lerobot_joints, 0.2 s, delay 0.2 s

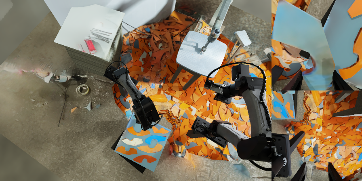R joints 26 66 55 -76 -7 -69, 152 -212 553, -1 14 -99, 100 9 0, 38. L joints -118 155 50 13 -5 -59, -106 86 155, 9 -1 -100, -86 -50 -7, 54. Camera -266 35 1420, 24 15 -96, 53 -85 0
{"right_j1.pos": 26.0, "right_j2.pos": 66.4, "right_j3.pos": 55.5, "right_j4.pos": -75.9, "right_j5.pos": -7.5, "right_j6.pos": -69.3, "right_grip.pos": 41, "left_j1.pos": -118.4, "left_j2.pos": 155.2, "left_j3.pos": 50.4, "left_j4.pos": 13.0, "left_j5.pos": -4.7, "left_j6.pos": -58.7, "left_grip.pos": 58}

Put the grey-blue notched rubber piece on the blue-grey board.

{"right_j1.pos": 9.9, "right_j2.pos": 73.0, "right_j3.pos": 63.0, "right_j4.pos": -78.1, "right_j5.pos": -14.3, "right_j6.pos": -82.5, "right_grip.pos": 42, "left_j1.pos": -122.1, "left_j2.pos": 158.3, "left_j3.pos": 56.7, "left_j4.pos": 11.7, "left_j5.pos": -0.1, "left_j6.pos": -41.6, "left_grip.pos": 14}
